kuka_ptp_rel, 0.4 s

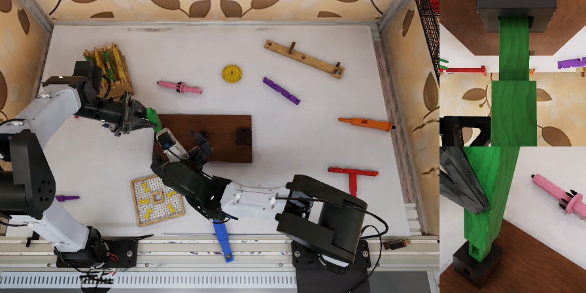R joints 68 111 55 26 38 8, 276 101 106, 83 40 -39, 50 -84 19, 103. L joints -1 107 72 -55 59 -90, 330 159 128, -1 -86 -52, 100 -2 1, 20. Camera 7 -18 856, 33 0 -94, 0 -100 0

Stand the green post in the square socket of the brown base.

L: PTP_REL {A1 -0.10, A2 0.12, A3 0.19, A4 0.07, A5 0.00, A6 -0.20}
L: GRIP(0.0)
